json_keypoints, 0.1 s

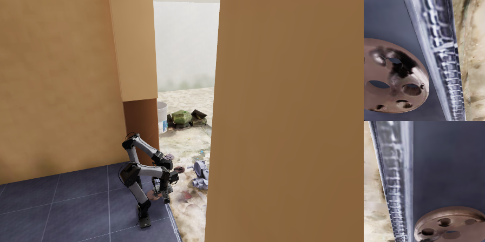R 157 -89 207, -5 30 -95, -100 -7 3, 88. L 164 2 204, -9 -31 -95, 97 -23 -2, 82. Camera -87 -1275 1357, 29 86 -42, 95 -32 0
{"right": {"points": [163.0, -125.2, 321.3, 211.0, -85.4, 205.4, 103.5, -92.6, 208.6]}, "left": {"points": [175.3, 39.4, 317.3, 213.7, -9.8, 202.7, 114.1, 13.8, 204.9]}}

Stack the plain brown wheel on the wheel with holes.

{"right": {"points": [141.8, -90.8, 328.0, 189.7, -26.8, 225.1, 89.2, -39.3, 220.5]}, "left": {"points": [149.7, 57.3, 329.7, 191.1, -11.9, 228.4, 96.2, 8.4, 222.4]}}
